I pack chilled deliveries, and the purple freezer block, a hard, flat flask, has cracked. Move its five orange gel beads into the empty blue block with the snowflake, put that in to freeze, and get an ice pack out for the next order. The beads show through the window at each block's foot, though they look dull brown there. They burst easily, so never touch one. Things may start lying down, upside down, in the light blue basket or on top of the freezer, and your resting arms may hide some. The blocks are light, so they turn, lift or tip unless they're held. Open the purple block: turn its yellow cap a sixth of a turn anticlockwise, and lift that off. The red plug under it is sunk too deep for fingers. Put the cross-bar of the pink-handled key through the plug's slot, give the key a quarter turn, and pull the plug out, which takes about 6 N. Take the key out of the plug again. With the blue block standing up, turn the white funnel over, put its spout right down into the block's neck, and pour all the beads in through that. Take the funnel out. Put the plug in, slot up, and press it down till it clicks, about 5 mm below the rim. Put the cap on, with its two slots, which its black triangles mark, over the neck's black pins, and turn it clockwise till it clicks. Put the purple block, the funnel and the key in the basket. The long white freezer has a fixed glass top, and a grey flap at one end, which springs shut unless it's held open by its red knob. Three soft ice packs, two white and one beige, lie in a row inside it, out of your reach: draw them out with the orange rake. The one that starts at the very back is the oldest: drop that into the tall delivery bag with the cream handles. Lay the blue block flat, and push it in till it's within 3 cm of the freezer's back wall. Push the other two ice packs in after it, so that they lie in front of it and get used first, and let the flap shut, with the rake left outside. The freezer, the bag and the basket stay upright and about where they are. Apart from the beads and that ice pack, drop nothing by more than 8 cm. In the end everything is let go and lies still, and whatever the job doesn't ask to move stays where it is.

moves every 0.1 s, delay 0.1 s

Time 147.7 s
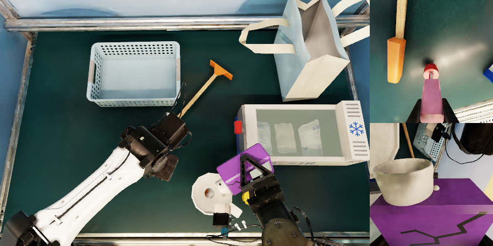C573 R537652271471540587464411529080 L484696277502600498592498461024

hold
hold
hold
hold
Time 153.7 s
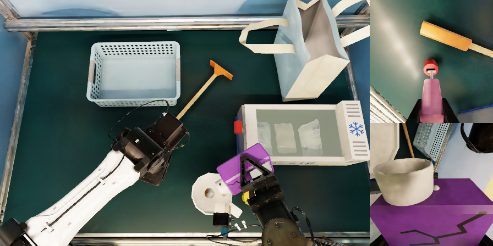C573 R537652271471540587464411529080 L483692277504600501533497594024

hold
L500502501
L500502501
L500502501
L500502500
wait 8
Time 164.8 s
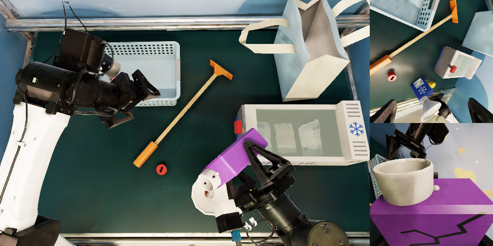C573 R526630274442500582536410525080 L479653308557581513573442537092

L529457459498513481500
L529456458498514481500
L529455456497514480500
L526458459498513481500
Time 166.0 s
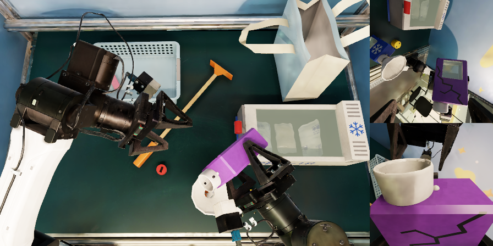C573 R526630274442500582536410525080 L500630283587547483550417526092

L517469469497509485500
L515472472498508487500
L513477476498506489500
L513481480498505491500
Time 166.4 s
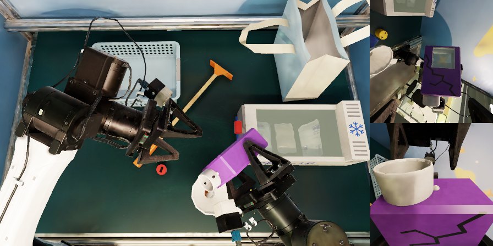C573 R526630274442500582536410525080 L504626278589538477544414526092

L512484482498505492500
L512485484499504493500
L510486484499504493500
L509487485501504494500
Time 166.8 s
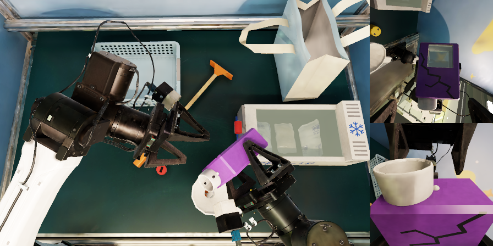C573 R526630274442500582535410525080 L508625276590535475542413527092

L509487486502503494500
L506486486502503494500
L504487487501503495500
L502485488502503495500
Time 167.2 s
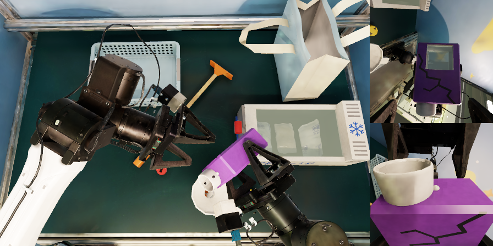C573 R526630274442500582535410525080 L510626275590534474540412527092

L501486488502503496500
L501486487501503496500
L501486487501503496500
L500487488501503496500
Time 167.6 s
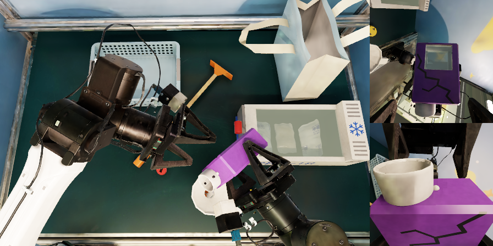C573 R526630274442500582535410525080 L510625275591533474540412526092

L500490491501502497500
L500495495
hold
L501503501
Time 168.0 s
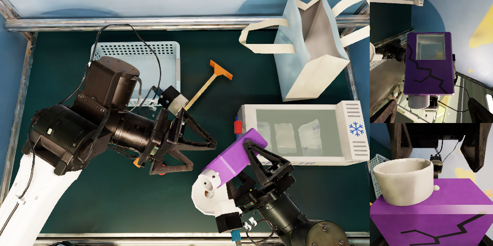C573 R526630274442500582535410525080 L510621272591531473537410524092

L500503502
L500503502
L500503502
L500503502
L500503502
L500503502
L500503502
L500503502
L501503501
L501503501
L500503501
L500503501
L500503501
hold
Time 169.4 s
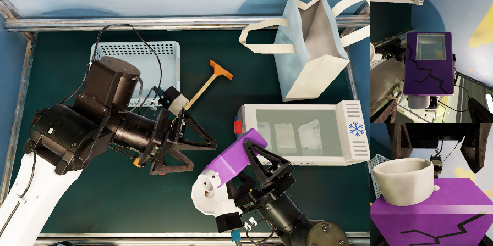C573 R526630274442500582535410525080 L510622272591531473537410524092

hold
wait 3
L504502498500503498500
L507504496501505497500
L509504495500505497500
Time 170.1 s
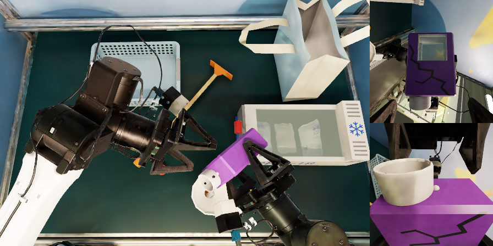C573 R526630274442500582535410525080 L511623272591531472538411524092

L510501494500503498500
L511499495
L511498497502500499500
L510497498503499498500
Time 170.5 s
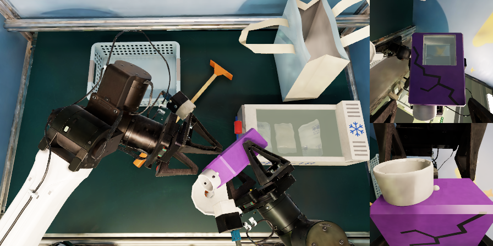C573 R526630274442500582535410525080 L513626271590530468539411525092

L510495498503499498500
L510496496503498499500
R500497500 L511494494504499499500
R500497500 L511493493504499499500
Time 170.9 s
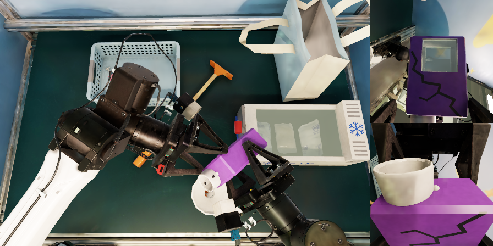C573 R526631274443501582534410525080 L516628271590530468538411526092

R500495500 L509492494504498499500
R500495500 L508492496504498498500
R500495500 L507491496504497498500
R501495500 L507491495504498498500
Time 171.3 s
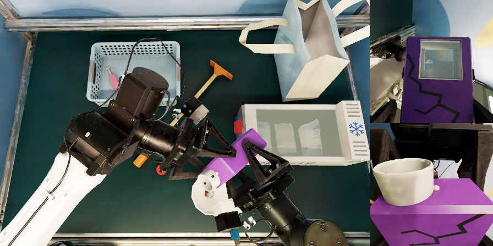C573 R526631274443502582534409526080 L520629269590530467539411525092

R501495499 L506490495504498499500
R501495499 L503490495504498499500
R501496499 L501490496503498499500
R501496499 L499489496503499499500
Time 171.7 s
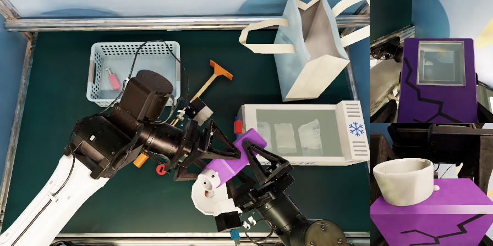C573 R526631274443501582534410525080 L521629269590530467539411525092

R501496499 L499489495
R500496499 L499489495502499498500
R501497499 L499489495502499498500
R500497499 L499489495503499498460
R501497500 L498489495503499499460
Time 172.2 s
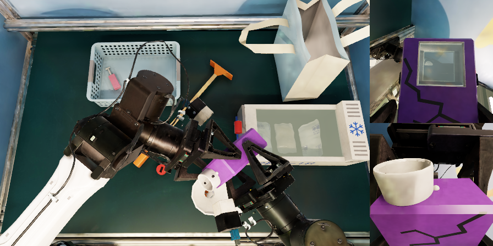C573 R526631274442502582534409526080 L522629269590529468538411525086

R501495500 L497492494501499500460
R501496501 L498492494501499500460
R501496501 L498493495501500500460
R502498502 L498495496
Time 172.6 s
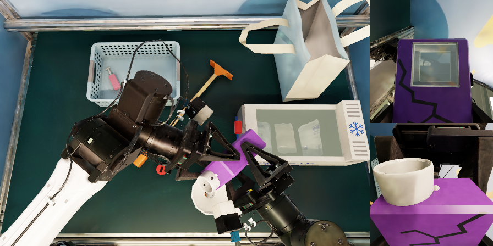C573 R525630274441501581534409526080 L522628268590530469538410524080

R503499502 L499496497
R503499502 L499496497
R503499502 L499496497
R503499502 L499496497
R503499502 L499496497
R503500502 L499497497
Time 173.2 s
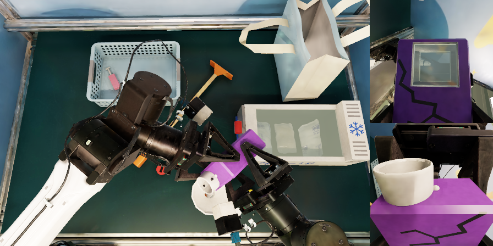C573 R525630274440500580534409525080 L521627268590530470538411524080

R503500502 L499497497
R503500502 L499498498
R503500502 L499498498
R503500502499502500514 L500498498
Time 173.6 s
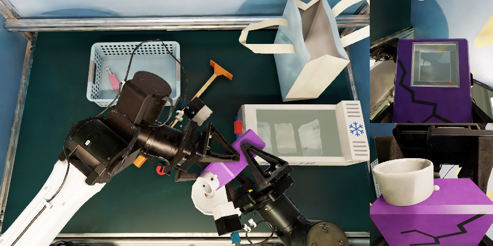C573 R525630273440500580534409525080 L521627268590531470538411524080

R503500502499502500513 L500498498
R503500502499502500512 L500498498
R499503500 L500498499
R498504499
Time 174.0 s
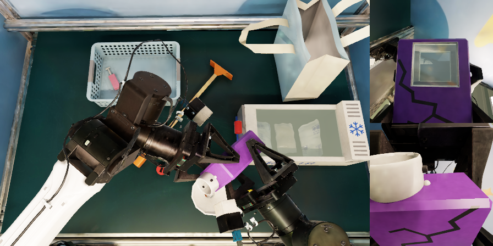C573 R526629274443499582537411525092 L521627268590530469538410523080

R498504499
R501506495499500497500
R505508491499500496500
R509509485499500496500
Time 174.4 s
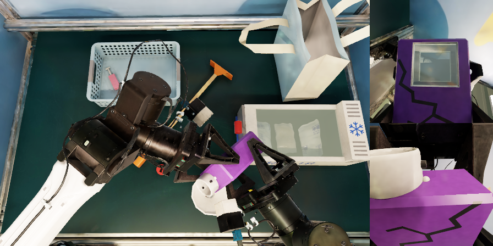C573 R527629274444499583538411524092 L521626267590529468537410523080

R512510481499500495500 L500502503
R516512478497500496500 L492508513504494504490
R519516476496501496500 L483515522507490507490
R522517482492504498472 L473522533512486510490
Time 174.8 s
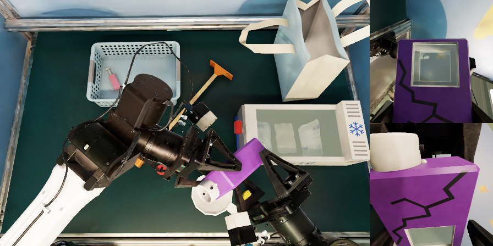C573 R532627268445498583538411524092 L521624264590527465536409521080

R524516490488507501472 L466528542516483512490
R517519497486506500485 L471525537516486511490
R510531501483506498500 L473524534517490510490
R509539501481506497500 L472523534518491510490
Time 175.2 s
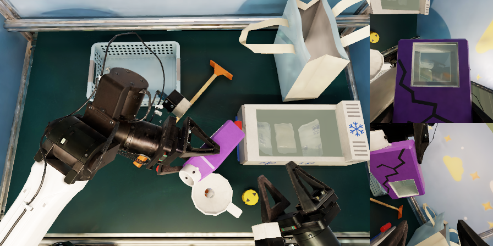C573 R542623265454497589549416522065 L512629273590538480541411518080

R508540501481506498500 L471522536518492509490
R509538500482506498500 L471522540519492508490
R510537500482507499500 L472522541518494507490
R510539501482508498500 L472524544518495507490
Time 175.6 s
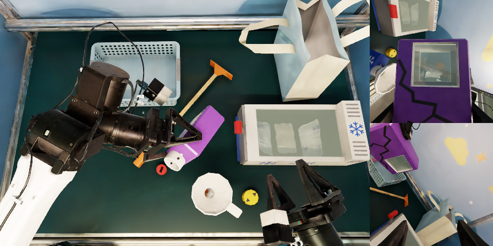C573 R548628267464507593555421527065 L504633281589545492546412510080

R510539501482508498500 L473522548519496504490
R510540501482509498500 L476522552519498502490
R511541501483509497500 L478522555520500500490
R506535500486506496500 L486518544516501499490
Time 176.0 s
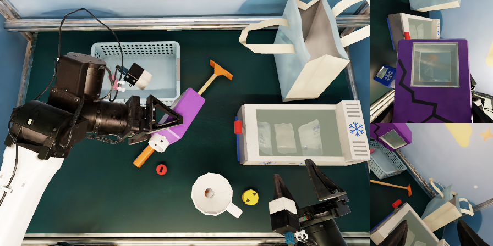C573 R554633268475516595563428529065 L495636292588547503547412499080

R509536499486507497500 L489515543519503498490
R511537499485508498500 L490512544522504497490
R512536499485509498500 L489512545522504497490
R512538499484509498500 L486519550522503500490
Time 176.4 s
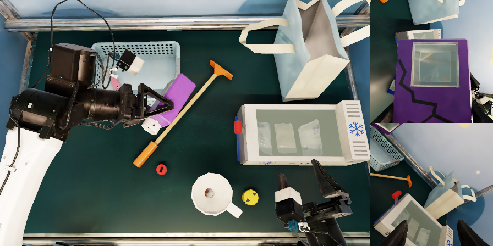C573 R559637268486523596569433527065 L491640302589545508546412487080

R510540498482508498500 L485522551523503503490
R510542497482508498500 L485520550524503505490
R507543497480507500500 L481520550524502509490
R504543496479505501500 L477522549522500512490
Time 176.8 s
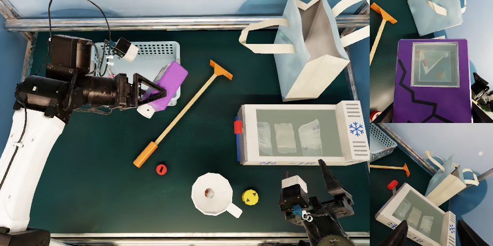C573 R564643269497533594575438524065 L486646313588546512547416474080

R503542495478505502500 L474526549520499515490
R499543494477503504500 L472532548518498517490
R497544494476503506500 L471537548517499518490
R496543494476502506500 L472538545516499518490
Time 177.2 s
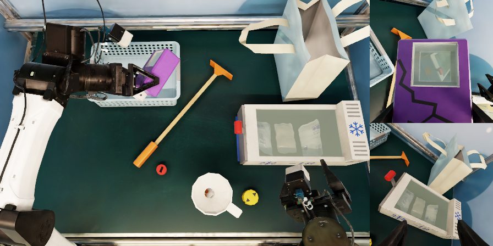C573 R567649271506544590581445522065 L481650324583551520555426460080

R494547494475503508500 L475540544517501519490
R492552495475504510500 L478543544518502521490
R491548494478502509500 L483536537516502518490
R489549496479503511500 L484539537516504518490
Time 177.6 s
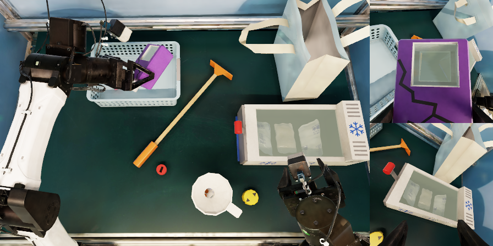C573 R568656273510557582588456520065 L476660333576560525564441451080

R487553498479504512500 L485541539516505519490
R487552499480504511500 L486538539516505518490
R485552500479505511500 L488544539516507519490
R484549500480506513500 L489547537516508520490
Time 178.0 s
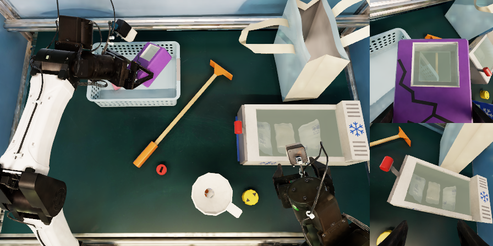C573 R567665275511567573593468516065 L473669339568567528568455442080

R485545498481505512500 L491541535515508518490
R484542496480506512500 L492544535514509519490
R482540494479507512500 L495546535514511520490
R483536493479507511500 L496543532513510519490
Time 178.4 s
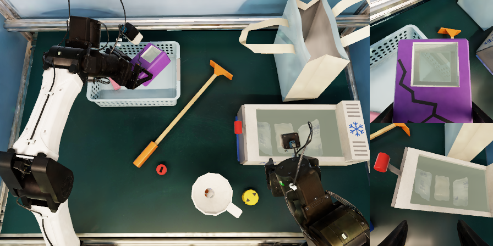C573 R565673279511577564597479510065 L471679346561574530568471433080

R482531494479508511500 L496549528510511519490
R482528493478509511500 L495553526509512519490
R483527490478508509500 L495548525508511518490
R481529490476510510500 L496543524509508515490
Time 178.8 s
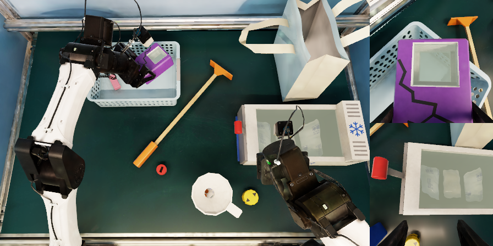C573 R561678284509584554599489501065 L472690353553579530563487423080

R479530491474512511500 L497536525510506513490
R482529488476510509500 L496534521508504510490
R487528481478507506500 L496534519507502507490
R493525473480504504500 L495535514505501505490
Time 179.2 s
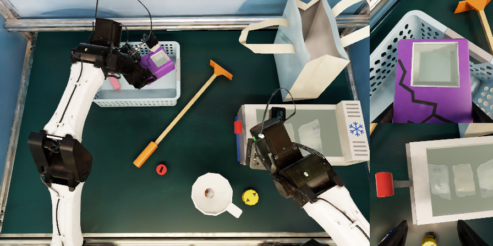C573 R555682289507590542599497489065 L472698356548582530558496419080

R495522473482502503500 L495535511503500505490
R496521475483501502500 L494533508502500505490
R497521475483500501500 L495527510503500504490
R498519475484499500500 L495528509502500504490
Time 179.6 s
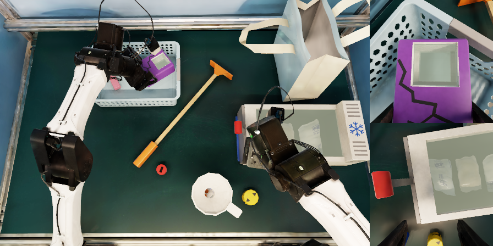C573 R554684288506592538599500485065 L472703357548583530558497418080

R498517476485499500500 L495528508502499504490
R499517475486498500500 L495529507501499504490
R499517476486498500500 L495531506501499504490
R499516478488498499500 L495526507501499504490
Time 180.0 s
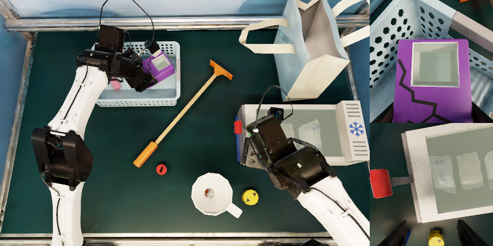C573 R554685287505594535599500484065 L472705356547583530557497418080

R501513481490498499500 L495524508502499504490
R502509486493499499500 L495521508502499504490
R502506490496499499500 L495521508502499504490
R502504495 L495521507501499504490
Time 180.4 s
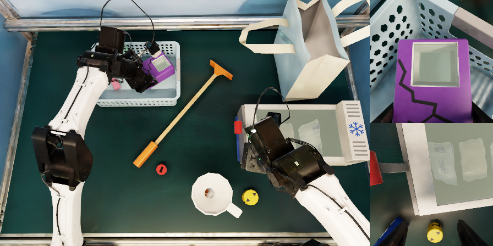C573 R554687283505596526599499485065 L472706357547583531558497418080

R501502498 L495521507501499504490
L496520505500500503490
R499499501 L497517503
R499498502 L498509501
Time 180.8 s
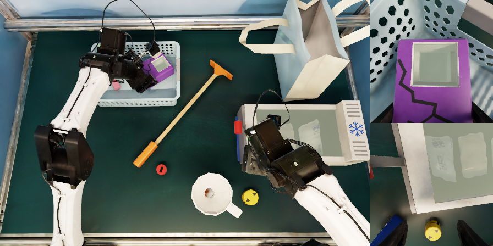C573 R554689281505597524599498485065 L471710358545584531558499419080

R499498502
R500498502 L499498500
R500498502 L500498500
R500498502 L500498500
R500498502
R500498502 L500498500
R500498502 L500498500
R500498502 L501498500
R500499502 L501498500
R500499501 L501498500
L500498500
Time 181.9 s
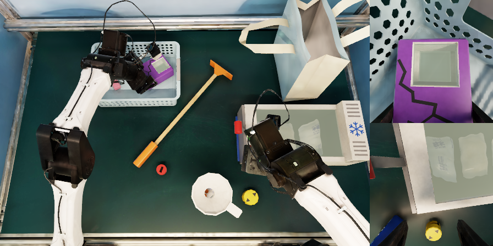C573 R554688282505597525599498485065 L470712358544584531558500418080

L500498500
L501498500
L501498500
L501498500
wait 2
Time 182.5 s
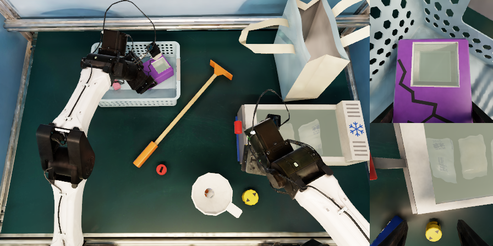C573 R554688282505596526599499485065 L470712358544584531558500418080

hold
hold
hold
L500500500500500500514
L500500500500500500513
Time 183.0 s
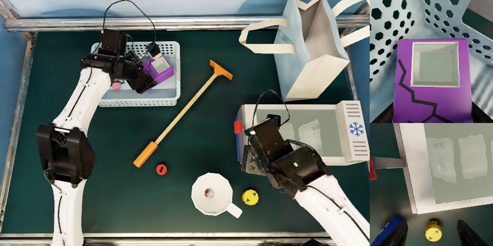C573 R554688282505597526599499485065 L471712358544584531558500418080

L500500500500500500512
hold
hold
hold
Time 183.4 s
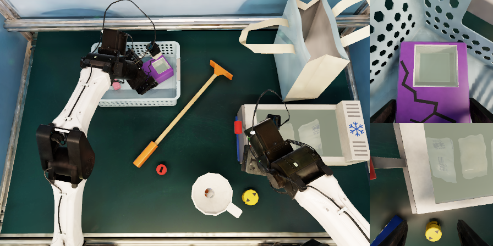C573 R554688282505597526599498485065 L471711358545584532558500418092

L494492495
L489482491499499499500
L486467486
L483451483499500498500
L485439482502500500500
L489436481505500503500
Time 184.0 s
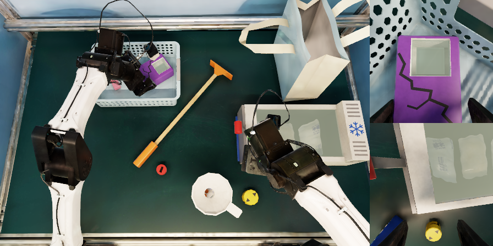C573 R554688282505597526599498485065 L468707355545584529558497418092

L504439480509500505460
L515447479512499507460
L526452475515498509474
L536451474519498510495
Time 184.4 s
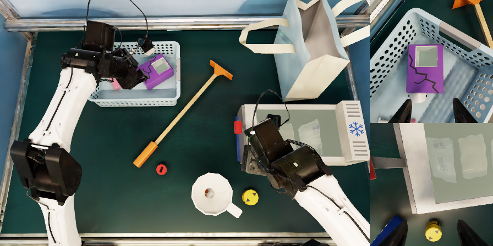C573 R554688282505597526599498485065 L469691350543583535557505418052

L537447471522496510500
L534441472525494509500
L527442471526493507500
L521446470526492506500
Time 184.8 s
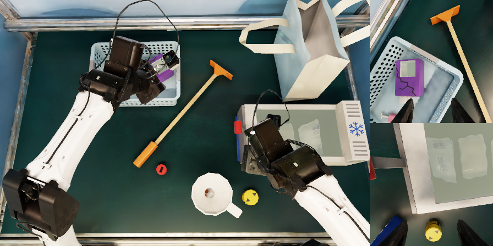C573 R554688282505597526599498485065 L485679336537581546552523418048

L513455471524492504500
L507461472522492503500
L502467480519492502500
L499468480520493502500
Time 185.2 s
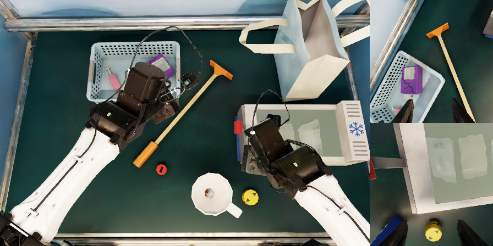C573 R554688282505597526599498485065 L493669323534573560550540423048

L499468476522495503500
L497472479519496502500
L499467477522497501500
L499464477524497500500
